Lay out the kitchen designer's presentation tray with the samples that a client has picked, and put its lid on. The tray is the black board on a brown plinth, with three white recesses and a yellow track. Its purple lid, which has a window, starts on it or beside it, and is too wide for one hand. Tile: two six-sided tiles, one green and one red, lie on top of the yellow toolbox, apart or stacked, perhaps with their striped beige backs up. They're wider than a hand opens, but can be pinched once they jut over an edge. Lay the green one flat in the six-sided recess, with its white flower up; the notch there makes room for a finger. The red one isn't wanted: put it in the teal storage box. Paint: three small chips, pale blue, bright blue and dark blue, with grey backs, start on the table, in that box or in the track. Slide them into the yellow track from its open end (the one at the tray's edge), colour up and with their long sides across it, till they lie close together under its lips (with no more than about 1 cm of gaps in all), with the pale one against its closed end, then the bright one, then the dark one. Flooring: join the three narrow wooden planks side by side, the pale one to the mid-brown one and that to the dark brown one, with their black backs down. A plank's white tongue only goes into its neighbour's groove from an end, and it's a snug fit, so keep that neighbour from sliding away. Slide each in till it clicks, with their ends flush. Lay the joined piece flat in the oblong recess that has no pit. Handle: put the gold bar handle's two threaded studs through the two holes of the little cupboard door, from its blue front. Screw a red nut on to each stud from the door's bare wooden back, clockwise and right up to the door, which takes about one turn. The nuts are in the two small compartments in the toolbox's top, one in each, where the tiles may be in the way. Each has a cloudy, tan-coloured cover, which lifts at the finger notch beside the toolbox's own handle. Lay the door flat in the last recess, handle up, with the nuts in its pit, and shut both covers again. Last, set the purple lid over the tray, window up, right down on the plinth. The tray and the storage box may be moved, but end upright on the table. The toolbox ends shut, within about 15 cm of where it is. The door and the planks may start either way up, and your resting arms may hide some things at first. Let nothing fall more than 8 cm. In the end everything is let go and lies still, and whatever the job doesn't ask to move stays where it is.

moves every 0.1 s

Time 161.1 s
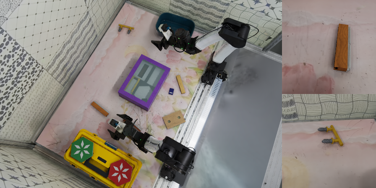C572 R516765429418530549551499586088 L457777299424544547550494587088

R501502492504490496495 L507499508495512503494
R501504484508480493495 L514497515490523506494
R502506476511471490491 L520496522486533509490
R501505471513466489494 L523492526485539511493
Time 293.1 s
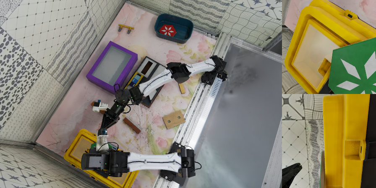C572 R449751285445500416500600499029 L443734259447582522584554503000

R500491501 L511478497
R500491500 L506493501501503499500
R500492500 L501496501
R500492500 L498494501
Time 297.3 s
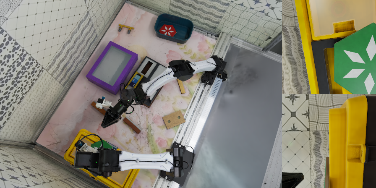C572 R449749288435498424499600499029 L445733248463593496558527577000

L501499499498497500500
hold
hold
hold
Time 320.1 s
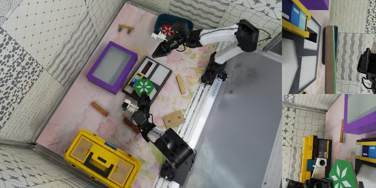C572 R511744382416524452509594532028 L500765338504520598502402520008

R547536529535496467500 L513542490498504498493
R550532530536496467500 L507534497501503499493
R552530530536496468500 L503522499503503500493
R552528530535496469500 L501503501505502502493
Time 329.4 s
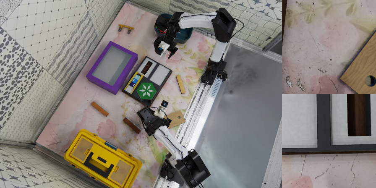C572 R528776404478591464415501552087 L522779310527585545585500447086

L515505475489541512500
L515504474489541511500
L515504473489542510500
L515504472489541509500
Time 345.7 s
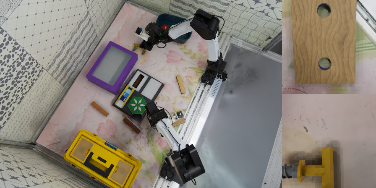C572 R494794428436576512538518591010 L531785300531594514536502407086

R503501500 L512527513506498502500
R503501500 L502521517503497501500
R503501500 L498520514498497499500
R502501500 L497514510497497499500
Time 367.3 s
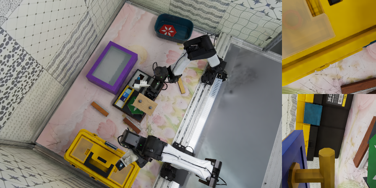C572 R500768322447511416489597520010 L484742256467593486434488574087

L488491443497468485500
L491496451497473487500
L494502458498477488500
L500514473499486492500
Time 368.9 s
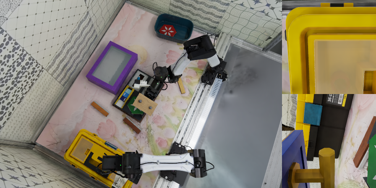C572 R500768322447511416489597520010 L478747237487596475412500548087

hold
hold
L500504499500500497500
L500508498500499495500
L499512497500499494500
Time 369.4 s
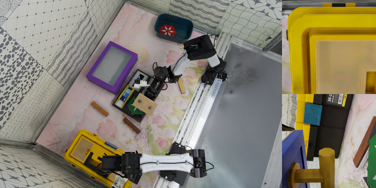C572 R500768322447511416489597520010 L479747237488596475412501548087

L498515496500498492500
L498512496500499494500
L499508498500499496500
L500504499
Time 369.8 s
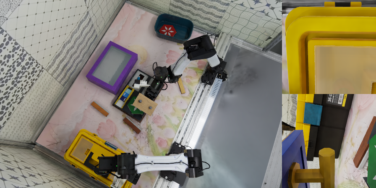C572 R500768322447511416488597520010 L478750236493597475412506547087

L500503499
L500503499
L500503499
L500503499
L500503499
L500502500
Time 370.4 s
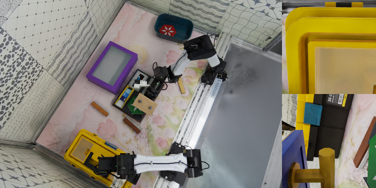C572 R500768322447511416488597520010 L478750236494597475412507546087

hold
L502501499501501502500
L503502498501501504500
L505501497501502506500
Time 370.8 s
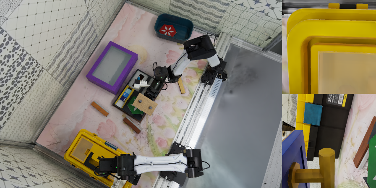C572 R500768322447511416488597520010 L478752235494597474411507545087

L506499499501503507500
L505498499501503505500
L505497500501503502500
L506494499
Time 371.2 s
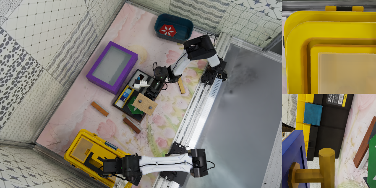C572 R500768322447511416488597520010 L478752234487596475412500547087

L507490499
L508485498
L509481497
L512478495
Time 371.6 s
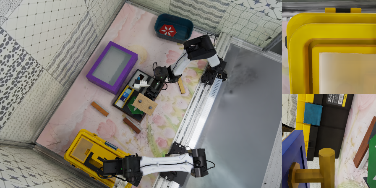C572 R500768322447511416488597520010 L478750234487596476412500547087

L514478494
L517478493
L520478492
L524479490
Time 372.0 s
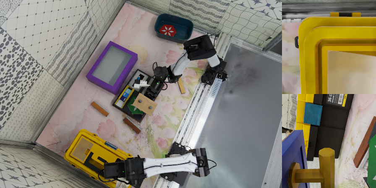C572 R500768322447511416488597520010 L480745233486596477412498548087

L526481489
L524486491498500497500
L524489492498501496500
L523492493499502496500
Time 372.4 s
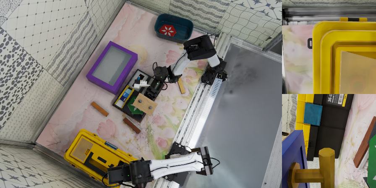C572 R500768322447511416488597520010 L483741230484596476412496547087

L524493493500502496500
L523493494500502496500
L522495495500502496500
L520497496500503496500
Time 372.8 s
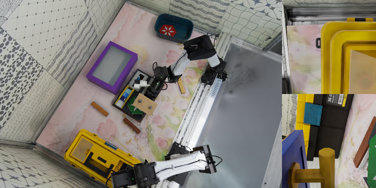C572 R500768322447511416488597520010 L487739228483596477412495547087

L520497496501503497500
L519498497501503497500
L515499499502503499500
L507499502502504500500
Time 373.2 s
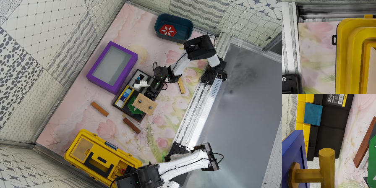C572 R500768322447511416488597520010 L493739226487597478412499547087

L502498503502504502500
L500498505502503502500
L499498505502503502500
L499497505501502502500
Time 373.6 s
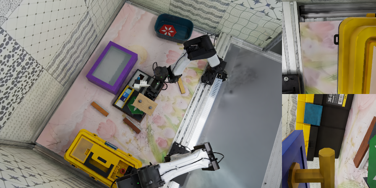C572 R500768322447511416488597520010 L493739226488597478412500548087

L499497505501502502500
L499497504501502502500
L499498503
L499499502
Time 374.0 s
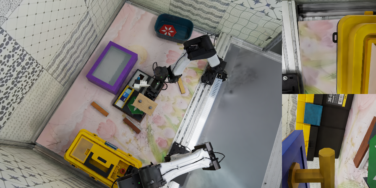C572 R500768322447511416488597520010 L493739226486597479413498549087

hold
hold
hold
L488493506498499500500
L476486513496498500500
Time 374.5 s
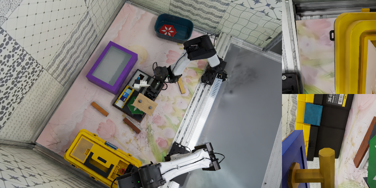C572 R500768322447511416488597520010 L492738228486597480414498551087

L468471514495497504500
L467460510495494507500
L463463513498493510500
L457472520502493509500
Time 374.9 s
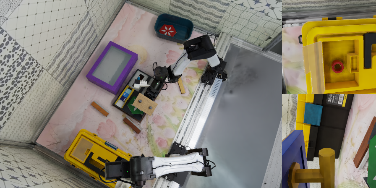C572 R500768322447511416488597520010 L478727235477595478415491553087

L450487528505495508500
L445495531507495508500
L441500534509495509500
L438500535511496511500
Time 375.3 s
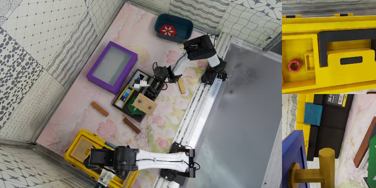C572 R500768322447511416488597520010 L464726244472595483416485552087

L435504536512496512500
L434508536512497512500
L434513537512498511500
L433515537513499511500
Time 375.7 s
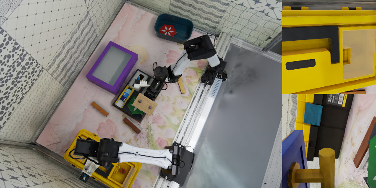C572 R500768322447511416488597520010 L444731256465593493418472549087

L439518533512499510500
L444520529511499510500
L455521519508498509500
L464523511505498507500
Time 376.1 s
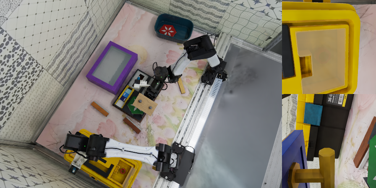C572 R500768322447511416488597520010 L430738264459591501420463547087

L476518505503498504500
L483512503502498503500
L488506501502498502500
L491505500
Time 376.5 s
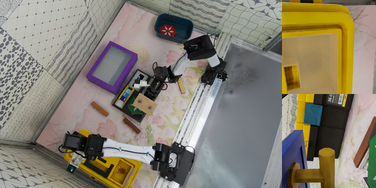C572 R500768322447511416488597520010 L427741265456590503421460546087

L493505500
L493505500
L494505500
L496504500
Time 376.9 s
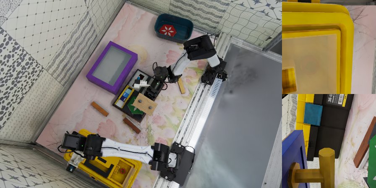C572 R500768322447511416488597520010 L426742265456590503420460545087

L498501500
hold
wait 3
L499503499
L497506498499500499500
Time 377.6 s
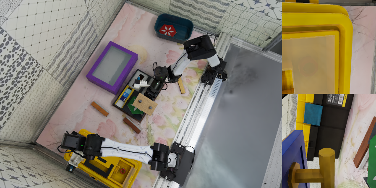C572 R500768322447511416488597520010 L425742265456590503420459545087

L496510497
L495513496499499498500
L494514495
L494514494499499497500
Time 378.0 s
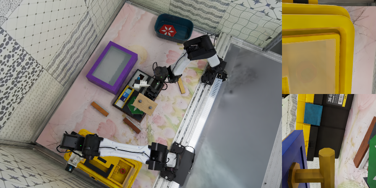C572 R500768322447511416488597520010 L424745265457590503420460545087

L496511495
L498507496
L499500497
L500498498
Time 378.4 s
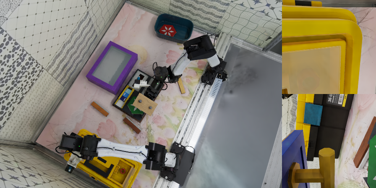C572 R500768322447511416488597520010 L423748265459591502419462544087

L500498498
L500498498
L500498498
L500498498
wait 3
